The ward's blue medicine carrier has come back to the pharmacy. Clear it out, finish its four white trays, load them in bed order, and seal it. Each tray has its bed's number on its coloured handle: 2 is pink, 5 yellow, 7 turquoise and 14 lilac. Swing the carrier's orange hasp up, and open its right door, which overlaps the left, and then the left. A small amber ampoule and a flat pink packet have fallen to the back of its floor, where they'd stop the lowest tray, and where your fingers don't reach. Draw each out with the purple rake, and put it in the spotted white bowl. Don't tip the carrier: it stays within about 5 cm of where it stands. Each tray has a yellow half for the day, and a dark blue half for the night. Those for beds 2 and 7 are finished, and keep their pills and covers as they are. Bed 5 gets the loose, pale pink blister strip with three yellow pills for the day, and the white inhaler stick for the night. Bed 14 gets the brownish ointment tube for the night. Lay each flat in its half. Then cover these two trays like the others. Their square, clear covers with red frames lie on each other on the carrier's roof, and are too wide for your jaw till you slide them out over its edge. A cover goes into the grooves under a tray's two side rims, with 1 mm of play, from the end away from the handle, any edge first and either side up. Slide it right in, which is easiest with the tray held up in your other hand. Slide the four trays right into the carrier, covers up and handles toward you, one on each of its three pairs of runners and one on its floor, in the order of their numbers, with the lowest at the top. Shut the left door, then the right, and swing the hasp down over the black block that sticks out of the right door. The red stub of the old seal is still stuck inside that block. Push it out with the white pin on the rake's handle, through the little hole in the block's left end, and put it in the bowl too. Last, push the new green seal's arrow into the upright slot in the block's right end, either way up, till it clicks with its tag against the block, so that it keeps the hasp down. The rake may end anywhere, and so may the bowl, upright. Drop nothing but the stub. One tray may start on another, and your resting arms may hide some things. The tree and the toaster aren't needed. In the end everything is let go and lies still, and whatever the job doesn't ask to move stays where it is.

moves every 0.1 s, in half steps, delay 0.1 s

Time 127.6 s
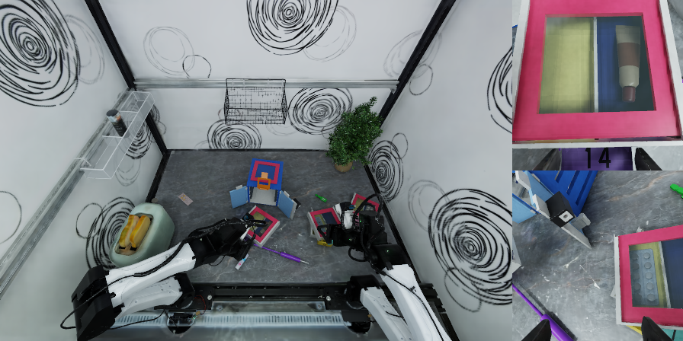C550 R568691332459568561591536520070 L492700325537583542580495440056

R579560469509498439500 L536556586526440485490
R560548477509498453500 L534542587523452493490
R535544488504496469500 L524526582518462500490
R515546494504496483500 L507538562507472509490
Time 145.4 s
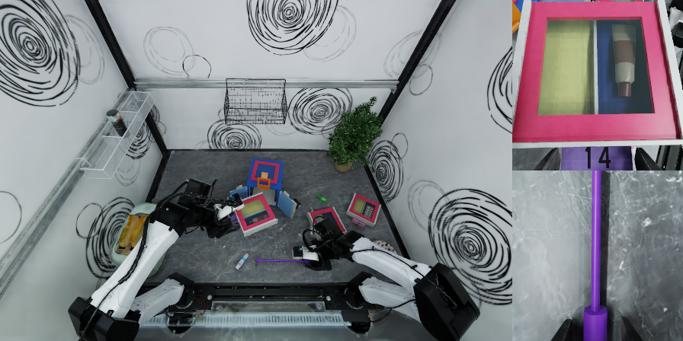C550 R551721310458591501503500600038 L483669328558578525542498409056

L531538541513410476490
L532552563517414474490
R502482502 L532566583519414472490
R504464502 L537566590522418467490
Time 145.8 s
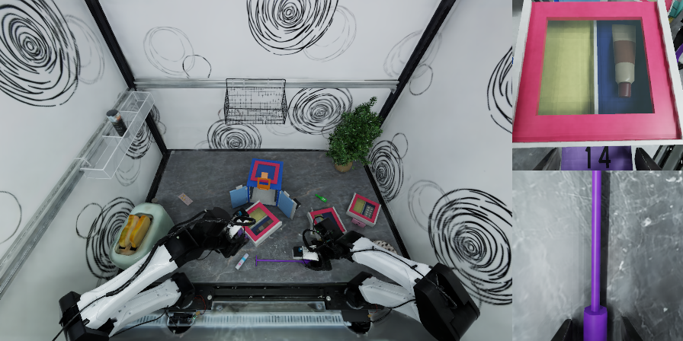C550 R551721310458591501503500600038 L489683322550577539567495426056

R504442504502502502533 L541568590524422467490
R503424506502504502533 L542570584524426467490
R507432505502518504517 L539562578523436475490
R511446505503530506500 L537556572522444481490
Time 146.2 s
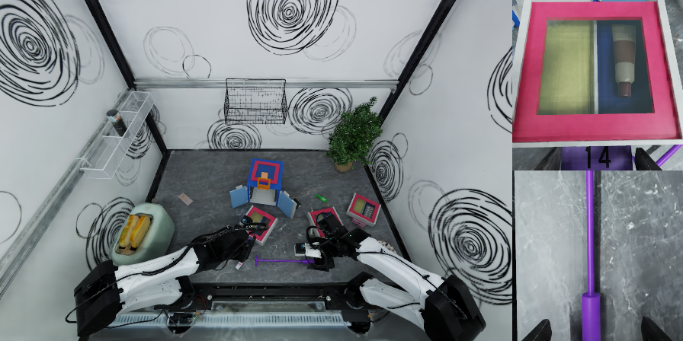C550 R551713311457590505505497600070 L493705327537578550585494448056

R515460506503550508500 L529536575519456492490
R514462514503568512500 L523526574516466500490
R523464521504582514500 L521508572516474502490
R531470527504592516500 L525494572516478502490
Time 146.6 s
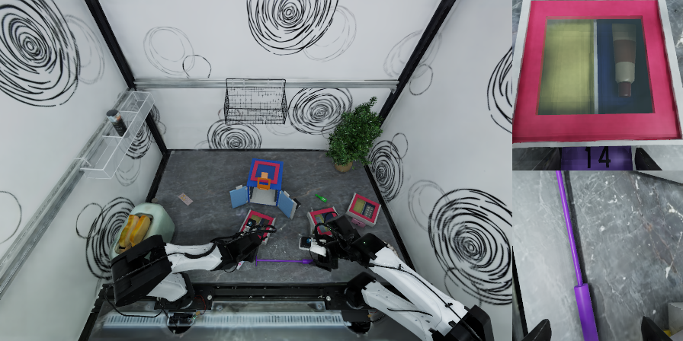C550 R553706312454587517523493597070 L496718330526581553592497460056

R554478534504598518500 L513492555516482502490
R575486541504602518500 L501490542514486502490
R598494547504602518500 L494488533514488500490
R613496551506600517500 L492488531514488500490
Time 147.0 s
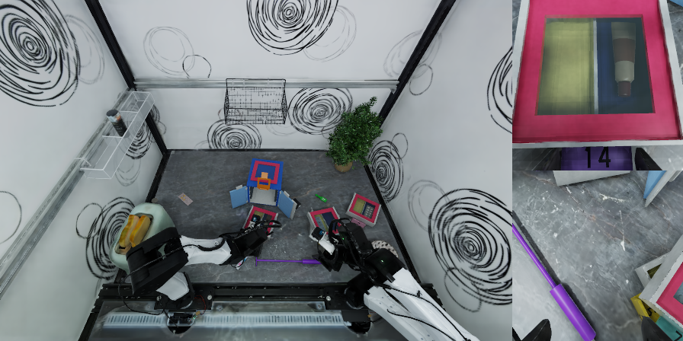C550 R561701317461580545568493573070 L500719336523580555593498464056

R604498544508586517500 L491488529514488500490
R589496536510570515500 L493488529514488500490
R560498527510548513500 L493488527514490500490
R539498526509532511500 L495486525512490501490
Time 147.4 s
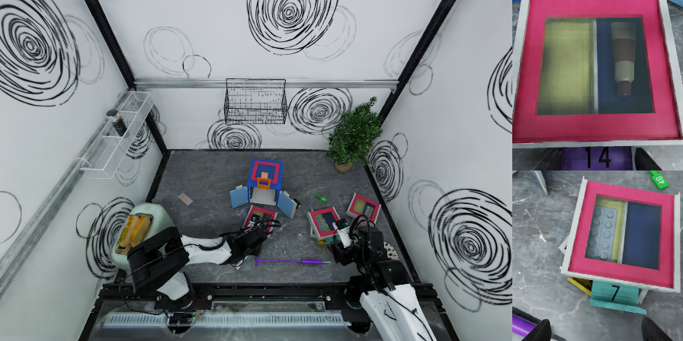C550 R578702323482577561595497532070 L499719337522580556594498465056

R517508522511516509500 L498486518510494501490
R505514522511508507500 L499488512508496499490
R498506518511502505500 L503492508
R498492520512502503500 L502496504
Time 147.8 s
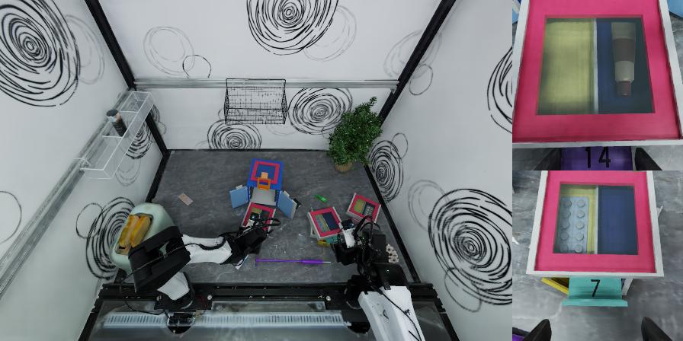C550 R582706324486577562598500522070 L499718339520577560595500468056

R499480522514502502500
R498480520512502503500
R498484518510502503500
R498484516510502503500
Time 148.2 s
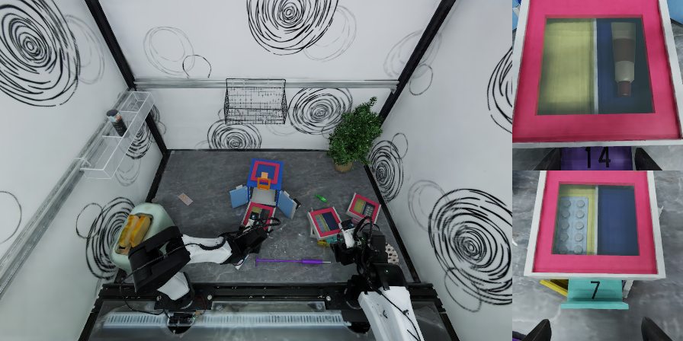C550 R582706324486576563598500522070 L499718340520577561595500469056

R498486514508500501500
R499490510
R501494506
R500498502
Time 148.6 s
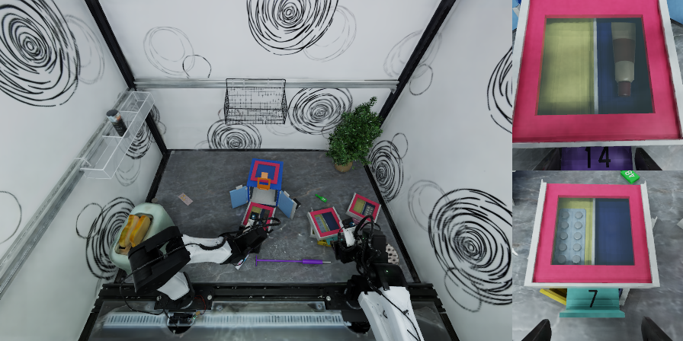C550 R582705326486574566598499521070 L499718340520577561595500469056

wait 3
L502504500
L502506504498500502490
L505510505
L507508509498498502490
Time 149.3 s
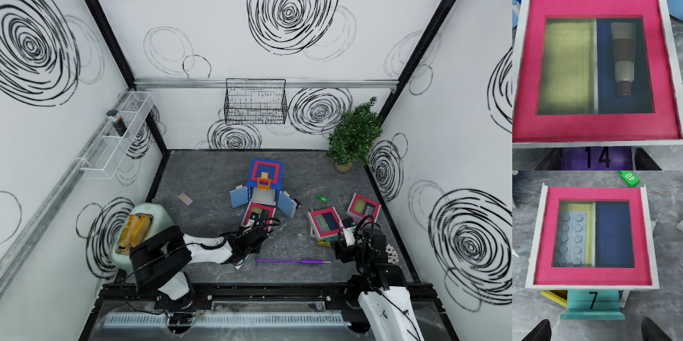C550 R582704327486573566598500521070 L499718340519577561595501469056

L503506508
L503502506
L501500508
L503500512
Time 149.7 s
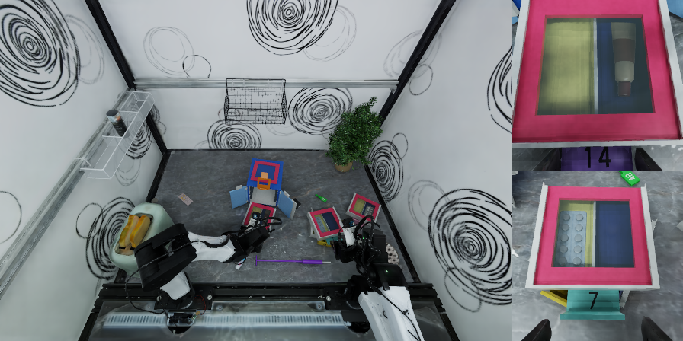C550 R582705327486573566598500521070 L500719341518578560595501469056

L504498516500496500490
L506498515
L505498511
L501500506
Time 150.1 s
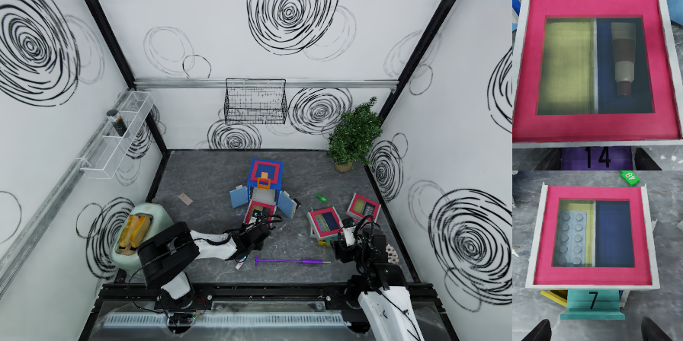C550 R582705326486574566598500521070 L501719343518577561596501471056

L498502502
hold
hold
hold
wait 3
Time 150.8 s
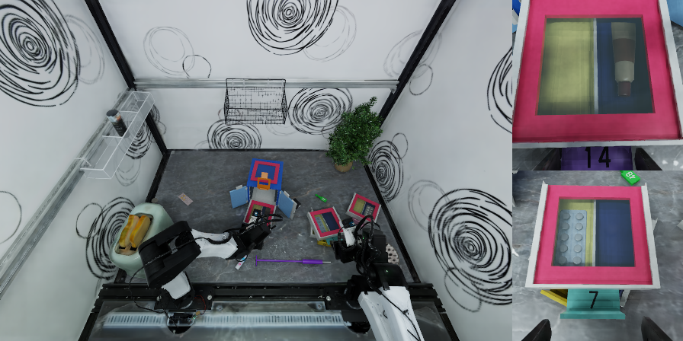C550 R582705326486574566598500521070 L501719343517578561596501471056

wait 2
L494500503500498500490
L489502505
L487504510500496502490
L487508510498494502490
L491508507
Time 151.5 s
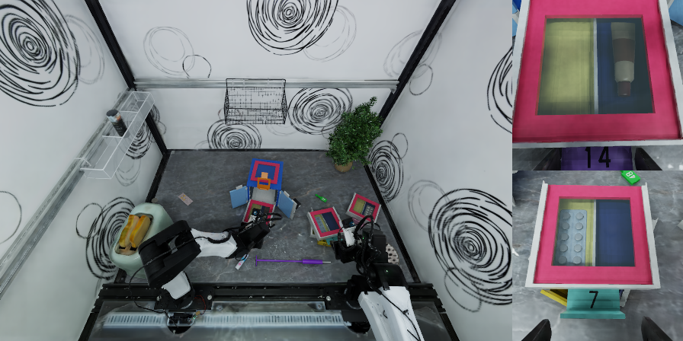C550 R582705326486574566598500521070 L500719344517578561596501472056

L493506507
L493504509
L496504515
L498504518500494502490
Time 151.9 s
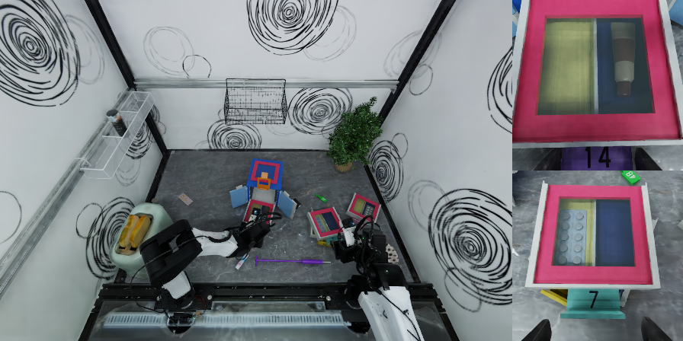C550 R582705326486574566598500521070 L500720345516578561596501472056

L498506518500492502490
L498504514496492502490
L497504512495490505490
L503498510494490503490
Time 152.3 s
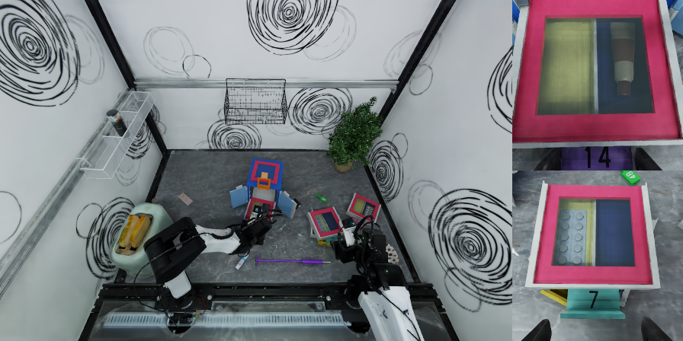C550 R582705326486574566598500521070 L502719348515578561597501474056

L507494509494490503490
L504494504496492500490
hold
hold
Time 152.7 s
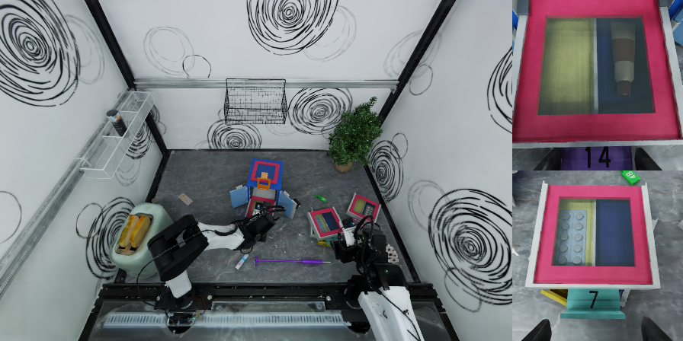C550 R582705326486574566598500521070 L503718350512579559597501478056

hold
hold
L504502502498494500490
L511502507498490500490
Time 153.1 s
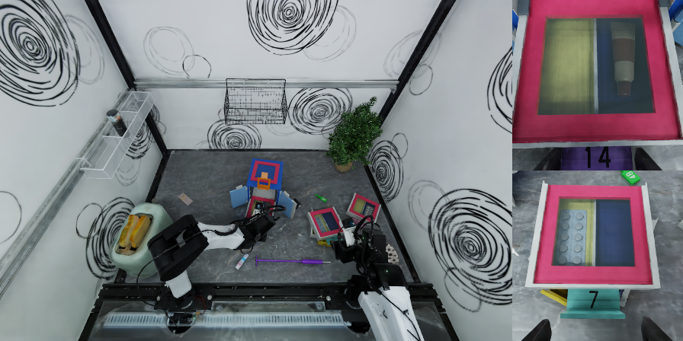C550 R582705326486574566598500521070 L503718350512580559597501478056

L514502518500490502490
L511500527500490502490
L508500533
L508500537500500502490
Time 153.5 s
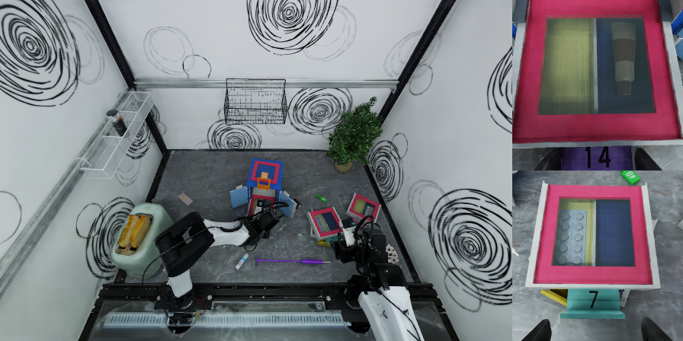C550 R582705326486574566598500521070 L506718353509580559599501484056

L507500541
L507500541
L507500541
L505500540502502502490
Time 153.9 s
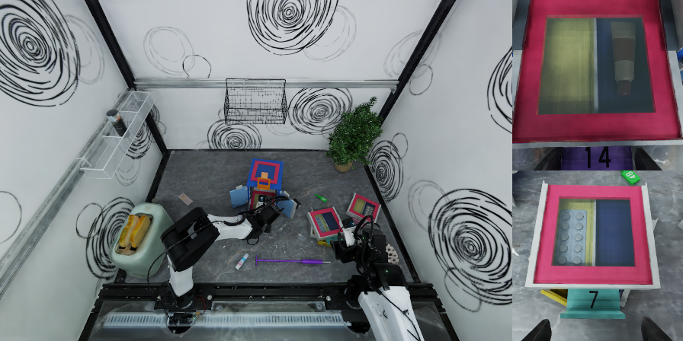C550 R582705326486574566598500521070 L507718359508580559599501485056

L503500528502502500514
L502500514502504500513
L499500506500504502510
L496506498498504504500
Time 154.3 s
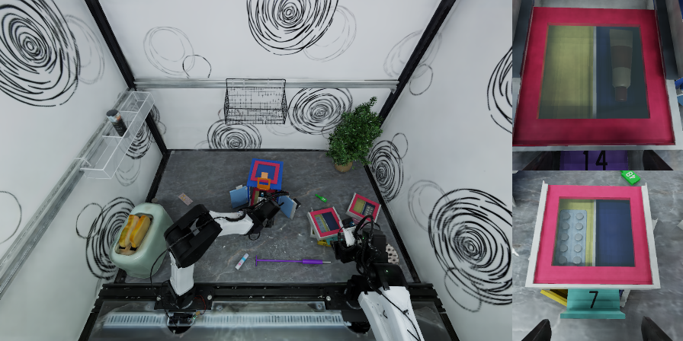C550 R582705326486574566598500521070 L508717363509579561599499486068

L496506498498504504500
L494508497496504504500
L505492505516504498500
L516474512537504490500
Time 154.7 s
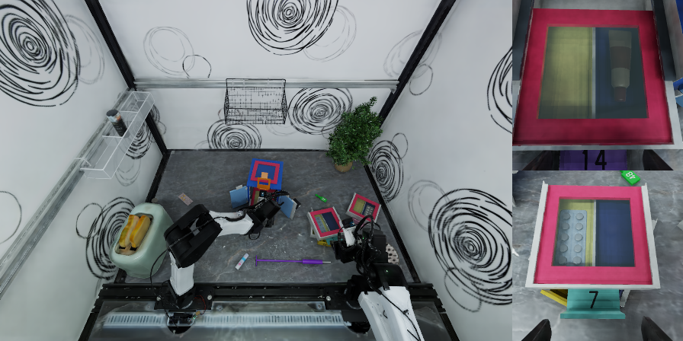C550 R582705326486574566598500521070 L508717364509579561599500485068

L514464500560502483500
L511450487578502477500
L504452469584502476500
L498450466584502474500
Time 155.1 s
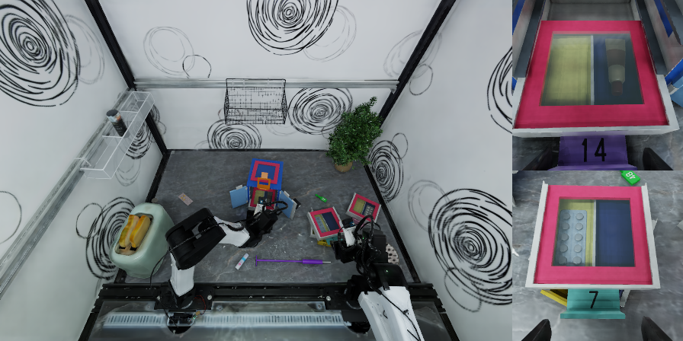C550 R582705326486574566598500521070 L508718361514561578598500482068

L494482468561502485500
L486510467540504495500
L494498483524502495468
L497488490515502494468
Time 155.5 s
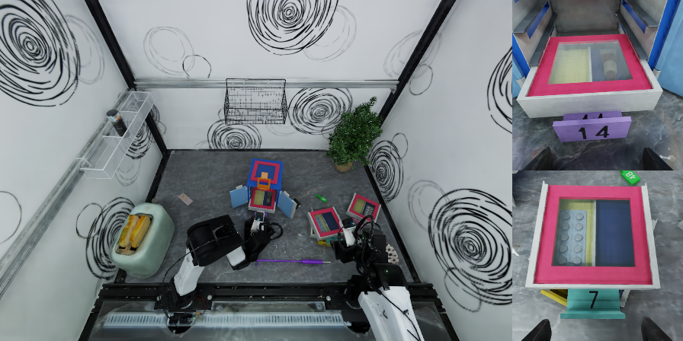C550 R582705326486574566598500521070 L506720356518538591598503479060

L499484494507500495483
L497496490
L494506487
L496508486
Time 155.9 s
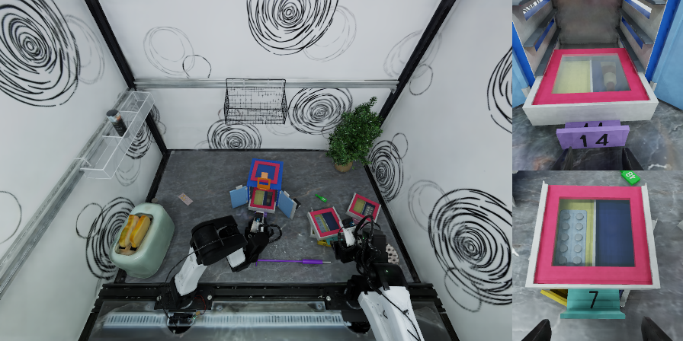C550 R582705326486574566598500521070 L506718357518533593598501480036

L501508506498504502500
L503508528498504504500
L508506547
L513508561
